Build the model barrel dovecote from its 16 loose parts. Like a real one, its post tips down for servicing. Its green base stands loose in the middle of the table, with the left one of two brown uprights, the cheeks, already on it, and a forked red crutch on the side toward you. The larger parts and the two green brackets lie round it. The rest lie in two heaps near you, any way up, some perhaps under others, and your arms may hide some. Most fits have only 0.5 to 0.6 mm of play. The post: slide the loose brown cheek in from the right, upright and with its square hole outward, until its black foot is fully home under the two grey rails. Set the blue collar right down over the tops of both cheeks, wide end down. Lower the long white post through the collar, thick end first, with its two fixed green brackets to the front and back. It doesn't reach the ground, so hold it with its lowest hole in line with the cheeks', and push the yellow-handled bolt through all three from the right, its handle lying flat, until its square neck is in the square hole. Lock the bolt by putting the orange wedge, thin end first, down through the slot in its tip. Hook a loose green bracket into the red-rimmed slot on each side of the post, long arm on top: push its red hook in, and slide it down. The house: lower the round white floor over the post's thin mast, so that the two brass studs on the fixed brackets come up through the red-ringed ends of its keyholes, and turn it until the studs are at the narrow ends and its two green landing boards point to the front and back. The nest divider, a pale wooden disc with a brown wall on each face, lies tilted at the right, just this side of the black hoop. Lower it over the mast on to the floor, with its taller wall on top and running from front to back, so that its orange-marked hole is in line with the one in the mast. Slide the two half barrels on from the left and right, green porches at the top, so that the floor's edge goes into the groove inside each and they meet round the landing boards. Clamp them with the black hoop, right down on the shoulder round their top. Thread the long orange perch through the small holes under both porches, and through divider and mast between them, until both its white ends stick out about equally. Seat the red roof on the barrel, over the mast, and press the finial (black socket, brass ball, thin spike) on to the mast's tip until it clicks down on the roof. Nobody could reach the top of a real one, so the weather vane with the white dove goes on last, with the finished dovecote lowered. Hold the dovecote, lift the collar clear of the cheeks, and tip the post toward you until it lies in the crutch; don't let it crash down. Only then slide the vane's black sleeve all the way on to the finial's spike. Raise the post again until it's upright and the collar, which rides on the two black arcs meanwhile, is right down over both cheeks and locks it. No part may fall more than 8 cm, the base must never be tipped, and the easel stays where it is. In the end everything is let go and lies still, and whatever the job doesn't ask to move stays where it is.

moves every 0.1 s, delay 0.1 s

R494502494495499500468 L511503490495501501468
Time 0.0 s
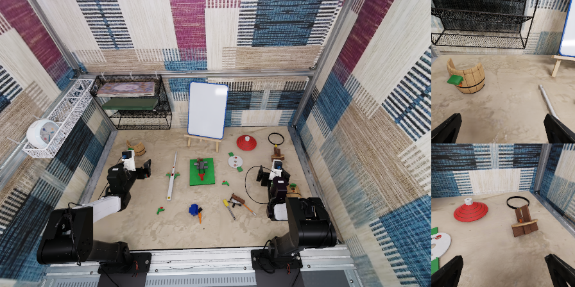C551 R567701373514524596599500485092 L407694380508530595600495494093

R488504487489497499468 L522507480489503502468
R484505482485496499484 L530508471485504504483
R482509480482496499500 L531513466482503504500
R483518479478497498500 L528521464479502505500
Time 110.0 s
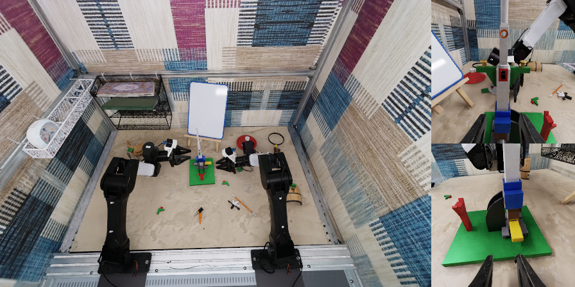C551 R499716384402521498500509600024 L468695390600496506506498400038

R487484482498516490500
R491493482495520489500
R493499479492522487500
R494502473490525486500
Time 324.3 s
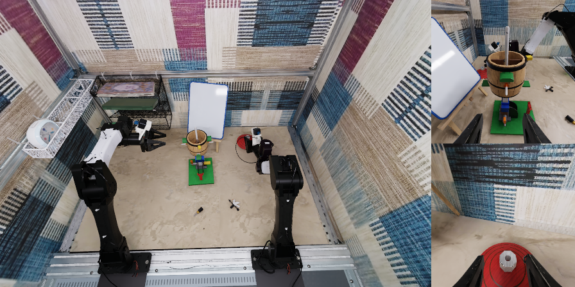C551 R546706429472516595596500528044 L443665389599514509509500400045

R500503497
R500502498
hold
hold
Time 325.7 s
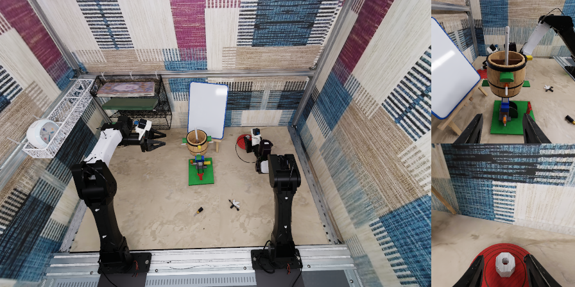C551 R547710432472515595596499529044 L443665389599514509509500400045

R497518508
R497518508
R498518506
R499518505
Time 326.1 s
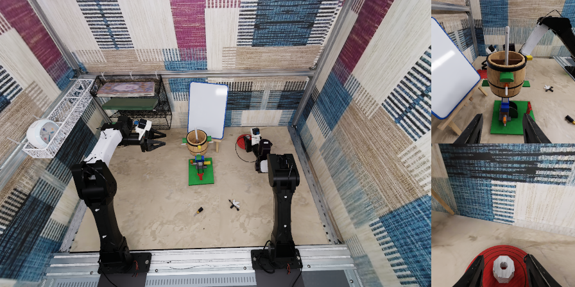C551 R547711434472515595596499529044 L443665389599514509509500400045

R499518504
R499518503
R499515502498501500460
R499509501499501500460
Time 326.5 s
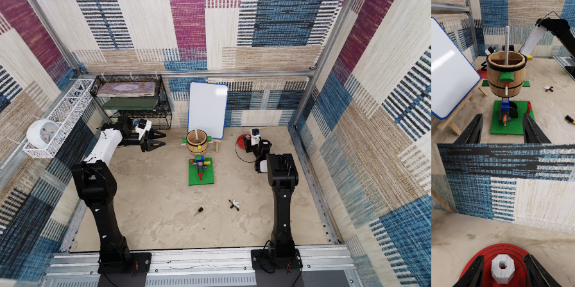C551 R547714434471516595596500529034 L443665389599514509509500400045

R500502501500501500478
R500503501499501500477
R500502500499501500477
R501496500
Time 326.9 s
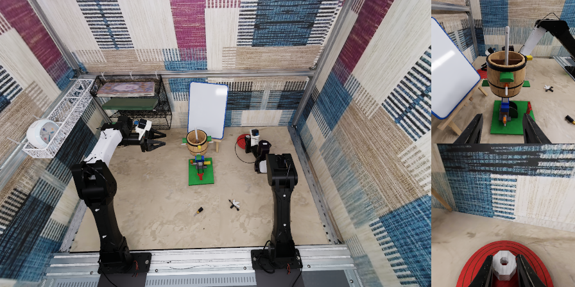C551 R546714435472515595596500529024 L443665389599514509509500400045

R501489500
R501482500
R502476500
R502476499
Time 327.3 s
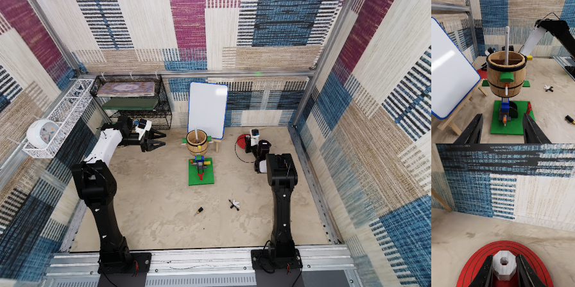C551 R546714435472516595596500528024 L443665389599514509509500400045

R501476499
R501476500
R501476500503500500490
R501476500503500500490
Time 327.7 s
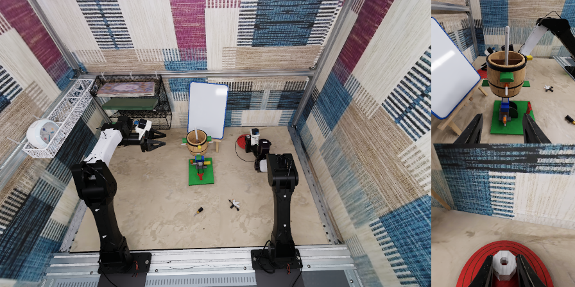C551 R547714435473519594596500528024 L443665389599514509509500400045

R500477500504500500490
R500480500505500500490
R500488500504499500490
R500497499
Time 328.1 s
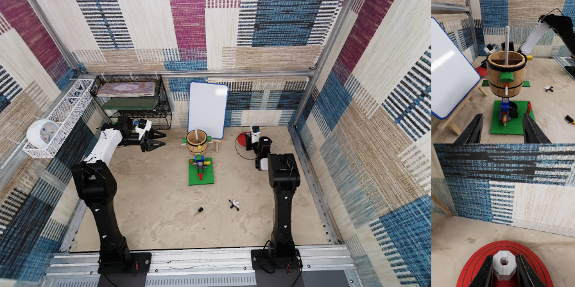C551 R547709435473518595596500528024 L443665389599514509509500400045

hold
hold
hold
hold
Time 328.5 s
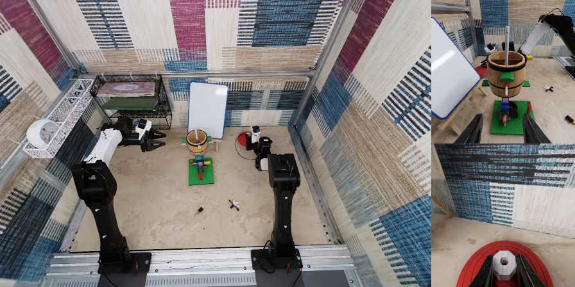C551 R547708435473517595596500528024 L443665389599514509509500400045

hold
R499503500
R499503500
R499504500
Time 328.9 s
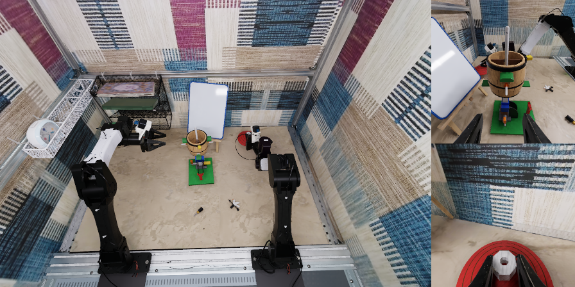C551 R547707435473515595596499528024 L443665389599514509509500400045

R500504500
R500484492497500500490
R500464484496500500490
R500443475496501500490
R500424471
R501425466
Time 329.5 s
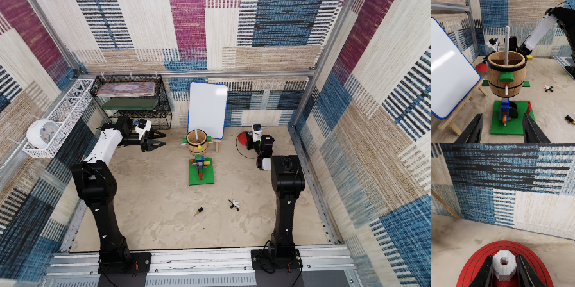C551 R547698430472518594596500528024 L443665389599514509509500400045

R500439460
R500456454494501500490
R500465451492500500490
R500469446492501500490
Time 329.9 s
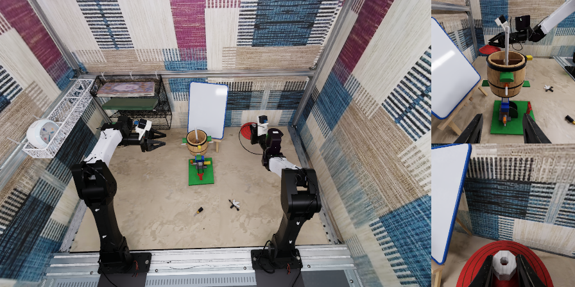C551 R547672417472513595596498528024 L443665389599514509509500400045

R500470443493501500490
R500479446493502500490
R498488452492503500490
R498496458491504500490
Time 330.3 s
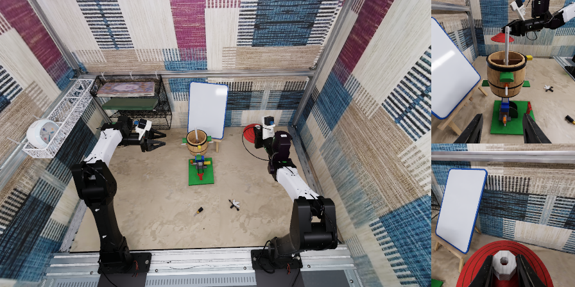C551 R547657399472512595596498528024 L443665389599514509509500400045

R500507472491504500490
R491495472492505500490
R482483469493506500490
R467467471494506501490
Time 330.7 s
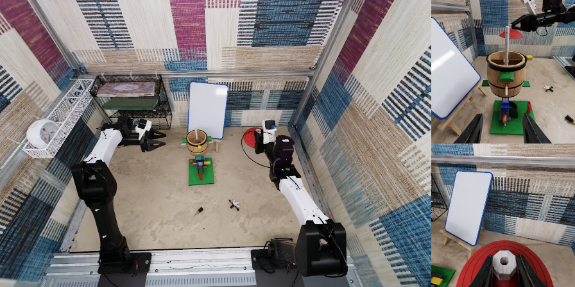C551 R544653389474516595596498527024 L443665389599514509509500400045

R462452478497508501490
R460448487498511502490
R461456489497513501490
R467474497495514501490
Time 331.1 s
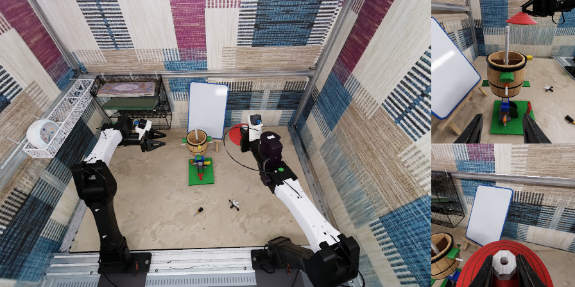C551 R525635381472513595596499528024 L443665389599514509509500400045

R474487505493514500490
R478493509493514499490
R486495508495512499490
R483491509497511500490
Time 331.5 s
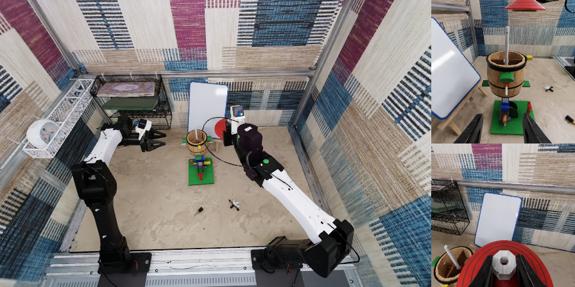C551 R512628381478515596597499522024 L443665389599514509509500400045

R480489513498511501490
R472486517498511501490
R478491513498509501490
R478498511498509500490
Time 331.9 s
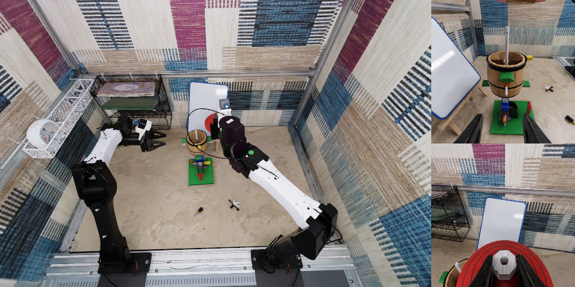C551 R502623386483515597599500517024 L443665389599514509509500400045

R476501510498509500490
R467501511498509501490
R475503508498507501490
R476506506498507500490
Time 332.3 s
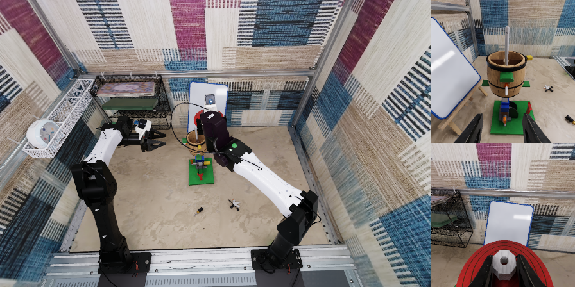C551 R491622389487515598599500513024 L443665389599514509509500400045

R478506504498508500490
R473503504499507501490
R481505501499506500490
R489511501498506499490
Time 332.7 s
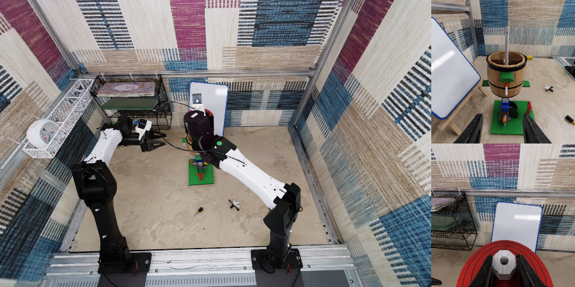C551 R481623391490515598599501510024 L443665389599514509509500400045

R494512501499506499490
R496508501499506500490
R496510500499505500490
R498510500500504501490
